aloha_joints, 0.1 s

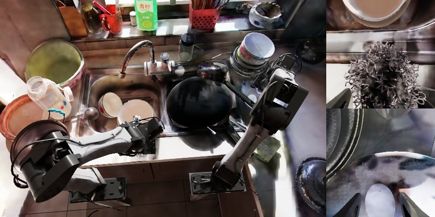R joints -36 121 85 -30 -4 4, 400 -506 27, 37 -17 -91, -62 -78 -11, 60. L joints -55 81 38 -42 -11 -54, 155 73 17, 20 5 -98, 0 -100 -5, 92. Camera -109 -16 859, 46 -3 -89, -6 -100 0
[-0.965, 1.417, 0.666, -0.735, -0.185, -0.947, 1.00, -0.636, 2.106, 1.479, -0.520, -0.071, 0.063, 0.65]

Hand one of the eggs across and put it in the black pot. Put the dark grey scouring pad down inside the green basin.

[-0.955, 1.419, 0.667, -0.672, -0.193, -0.945, 1.00, -0.634, 2.104, 1.462, -0.520, -0.050, 0.067, 0.64]
